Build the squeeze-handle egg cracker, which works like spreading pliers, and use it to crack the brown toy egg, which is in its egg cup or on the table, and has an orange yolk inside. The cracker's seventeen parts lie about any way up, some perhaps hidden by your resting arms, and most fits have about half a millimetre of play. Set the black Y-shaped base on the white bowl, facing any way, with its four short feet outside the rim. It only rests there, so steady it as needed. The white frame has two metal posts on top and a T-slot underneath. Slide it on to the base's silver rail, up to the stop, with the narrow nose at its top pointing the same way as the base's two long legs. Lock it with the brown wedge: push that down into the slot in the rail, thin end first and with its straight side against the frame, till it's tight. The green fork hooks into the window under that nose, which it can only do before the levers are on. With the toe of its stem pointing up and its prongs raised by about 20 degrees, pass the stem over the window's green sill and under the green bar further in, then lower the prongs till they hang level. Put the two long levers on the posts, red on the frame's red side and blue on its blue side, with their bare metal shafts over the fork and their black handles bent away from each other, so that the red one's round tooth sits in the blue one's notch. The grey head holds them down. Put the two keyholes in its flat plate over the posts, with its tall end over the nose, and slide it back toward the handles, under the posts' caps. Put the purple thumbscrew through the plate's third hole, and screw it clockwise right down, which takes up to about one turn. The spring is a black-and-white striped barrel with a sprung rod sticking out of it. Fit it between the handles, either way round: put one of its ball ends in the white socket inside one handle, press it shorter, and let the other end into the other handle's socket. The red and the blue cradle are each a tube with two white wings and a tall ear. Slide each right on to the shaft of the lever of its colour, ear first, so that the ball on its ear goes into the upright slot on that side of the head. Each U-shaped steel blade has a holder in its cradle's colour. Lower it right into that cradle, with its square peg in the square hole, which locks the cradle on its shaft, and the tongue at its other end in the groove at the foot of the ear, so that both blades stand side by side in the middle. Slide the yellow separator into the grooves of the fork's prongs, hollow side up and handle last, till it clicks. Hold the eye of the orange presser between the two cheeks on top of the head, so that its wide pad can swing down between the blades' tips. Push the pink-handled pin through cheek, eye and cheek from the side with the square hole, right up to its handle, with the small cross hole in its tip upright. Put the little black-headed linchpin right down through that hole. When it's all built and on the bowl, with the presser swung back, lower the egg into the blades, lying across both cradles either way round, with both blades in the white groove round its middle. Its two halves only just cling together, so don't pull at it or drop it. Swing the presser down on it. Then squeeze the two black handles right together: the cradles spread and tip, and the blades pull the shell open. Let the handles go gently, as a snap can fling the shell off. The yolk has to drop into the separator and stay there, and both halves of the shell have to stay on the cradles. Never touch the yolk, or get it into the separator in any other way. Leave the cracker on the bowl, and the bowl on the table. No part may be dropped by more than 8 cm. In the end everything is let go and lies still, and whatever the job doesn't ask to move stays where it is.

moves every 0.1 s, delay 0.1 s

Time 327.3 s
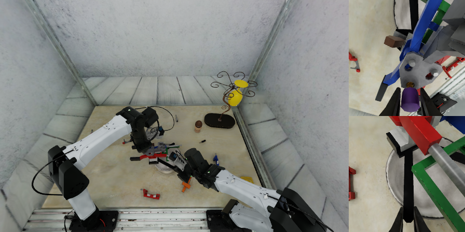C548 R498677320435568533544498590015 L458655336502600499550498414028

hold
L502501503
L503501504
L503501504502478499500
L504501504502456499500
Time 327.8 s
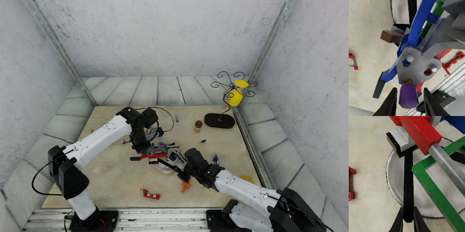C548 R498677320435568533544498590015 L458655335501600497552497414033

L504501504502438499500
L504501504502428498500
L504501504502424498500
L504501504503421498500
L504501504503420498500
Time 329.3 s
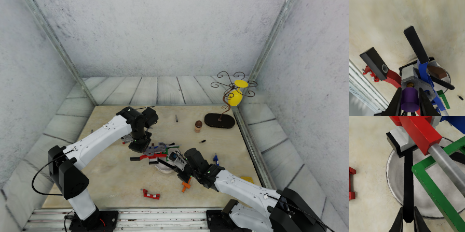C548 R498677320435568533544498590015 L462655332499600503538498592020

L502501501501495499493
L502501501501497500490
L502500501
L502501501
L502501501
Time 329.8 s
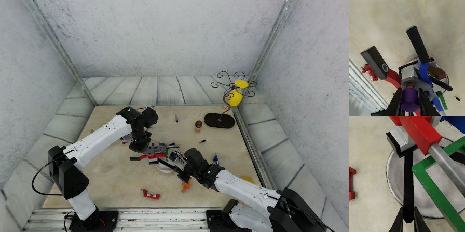C548 R498677320435568533544498590015 L462655332499600503535498594020

hold
hold
hold
hold
hold
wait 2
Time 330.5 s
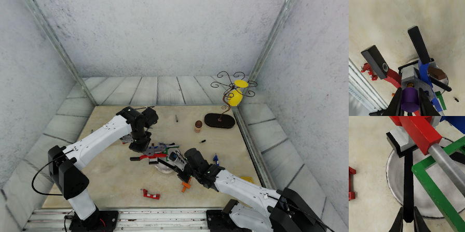C548 R498677320435568533544498590015 L462655332499600503533498594020

hold
hold
L500500502500514500490
L500500502500529500490
L500500502500541500490
L501500501500548500490
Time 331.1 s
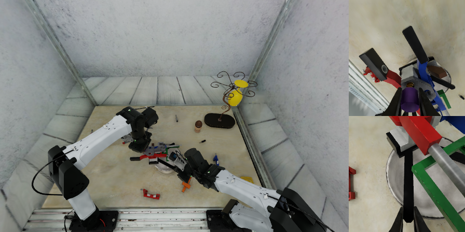C548 R498677320435568533544498590015 L462655332499600503545498589020

L501500500500552500490
L502500500500553500490
L502500500500554500504
L501500500500555500500
L501500500499555500490
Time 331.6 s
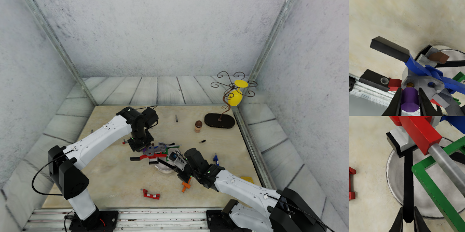C548 R498677320435568533544498590015 L460655332501600503587498549020

L501500499499555500490
L501500499499555500490
L501500498499555500504
L501500498499555501500
L501500498499555501490
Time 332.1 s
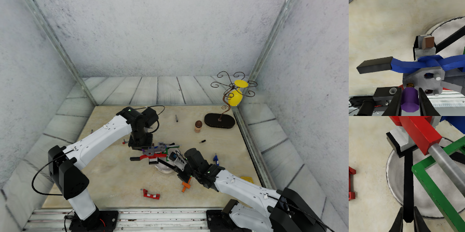C548 R498677320435568533544498590015 L459655334502600502599498488020

L500500498499555501490
L500500498499554501490
L499499498499554501504
L499500498499555501500
L499500498499541501490
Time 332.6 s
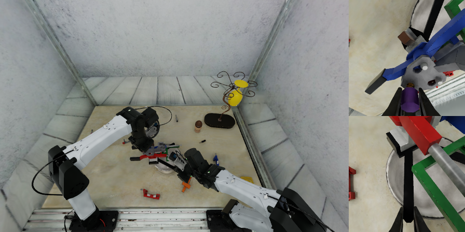C548 R498677320435568533544498590015 L459655335502600501574499432020

L499499498499526501490
L499499498499514500490
L499499498499508500490
L499499497499505500490
L499499498499504500490
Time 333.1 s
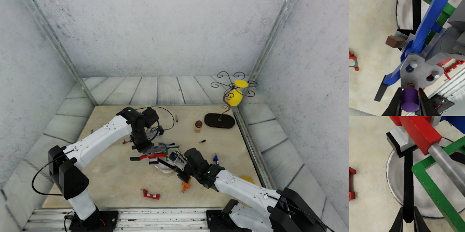C548 R498677320435568533544498590015 L459655336502600500554499416020

L499499498499503500490
L499499498499503500490
L499499498
L499499498
L499499498499502500515
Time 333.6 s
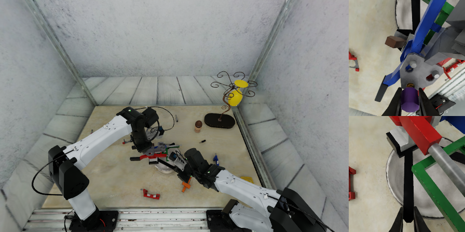C548 R498677320435568533544498590015 L459655336502600500553499415020

L499499498499502500515
L499499498499502500511
L500499498
hold
hold
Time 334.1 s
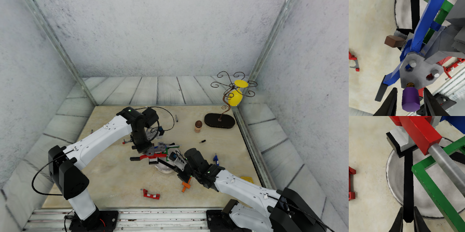C548 R498677320435568533544498590015 L459655336502600500552499414033

L500499498499479499500
L500499498499458499500
L500499499499439499500
L500499499499429499500
L501499499500424498500
L501499500500422498500
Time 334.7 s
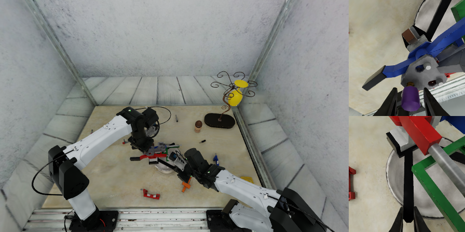C548 R498677320435568533544498590015 L458655334502600501588499453033

L501499500500421498500
L501499500500421498500
L502499500500420498500
L502499500500420498500
L501499500500420498500
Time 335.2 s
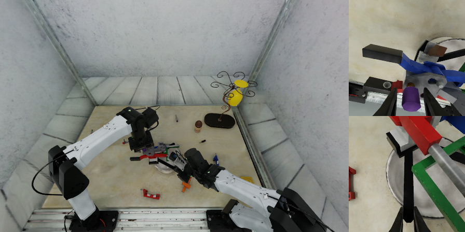C548 R498677320435568533544498590015 L460655332500600503591498542033

L501499500500420498500
L502499500500441498479
L502499500500463499479
L501499500500480499489
L501499500500489499492
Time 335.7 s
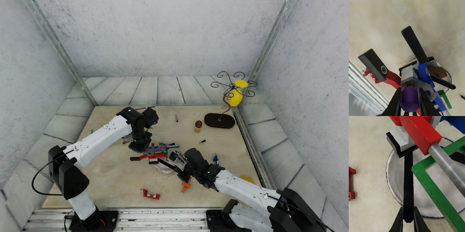C548 R498677320435568533544498590015 L462655332499600503540498592021

L501499500500494499492
L501499500500496499492
hold
hold
hold
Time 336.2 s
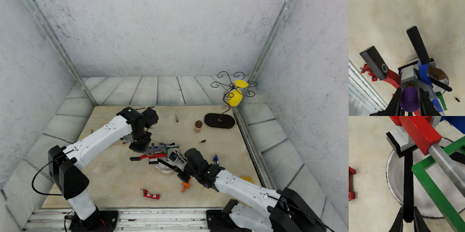C548 R498677320435568533544498590015 L462655332499600503535498594021

hold
hold
hold
hold
L501499500500515500490
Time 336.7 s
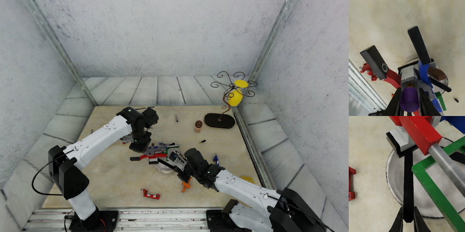C548 R498677320435568533544498590015 L462655332499600503533498594021

L501499500500529500490
L501499500500542500490
L501499500500548500490
L501499500500552500490
L501499500500554500490
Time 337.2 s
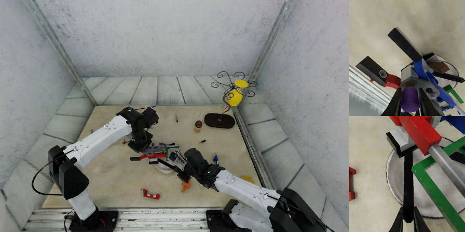C548 R498677320435568533544498590015 L461655332500600503563498577021

L501499500500554500490
L501499499499555500490
L501499499499555501490
L501499499499555501490
L501499499499555501490
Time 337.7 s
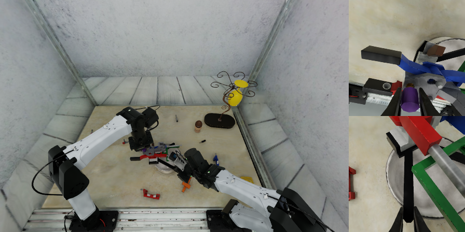C548 R498677320435568533544498590015 L460655333501600503597498526021

L501499498499555501490
L500499498499555501490
L500499498499555501490
L500499498499555501490
L500499498499555501490
